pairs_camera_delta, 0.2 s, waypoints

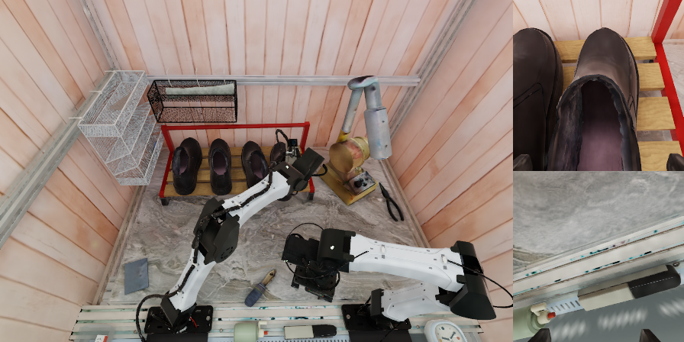R 147 341 680, -8 75 66, 93 29 -22, 60. L 111 -14 884, -6 -24 97, 100 0 6, 91. Camera 871, 1 -64 -77

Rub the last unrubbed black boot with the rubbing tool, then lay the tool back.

R: position x=+0 y=+0 z=+0 rotation rx=+0.0 ry=-0.1 rz=+0.0 grip=-1 | L: position x=-5 y=-6 z=-68 rotation rx=+3.7 ry=+1.8 rz=-2.7 grip=+1
